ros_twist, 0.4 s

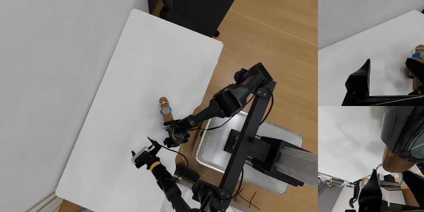R 203 141 78, -15 41 -90, -77 -61 -16, 64. L 368 205 199, 68 -29 -67, -44 -90 -6, 92. Camera 343 37 1107, 2 -5 -100, -92 -38 0

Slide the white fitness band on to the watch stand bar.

right_twist: {linear: {x: 0.001, y: -0.002, z: 0.000}, angular: {x: 0.00, y: 0.00, z: 0.00}}
right_gripper: {position: 0.023}
left_twist: {linear: {x: 0.000, y: 0.000, z: 0.000}, angular: {x: 0.00, y: 0.00, z: 0.00}}
left_gripper: {position: 0.093}
